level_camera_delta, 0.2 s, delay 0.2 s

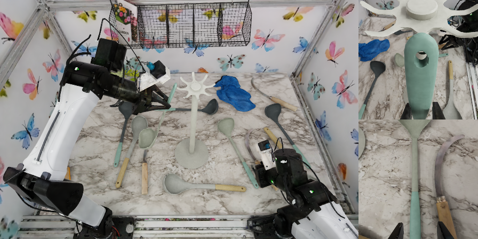R 273 746 301, -21 75 63, 95 0 31, 36. L -48 475 387, 83 54 9, 12 -1 -99, 19. Camera 835, -2 83 56, 100 2 0

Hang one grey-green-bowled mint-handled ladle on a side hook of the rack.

R500500500500500500499 L505504500499501501481
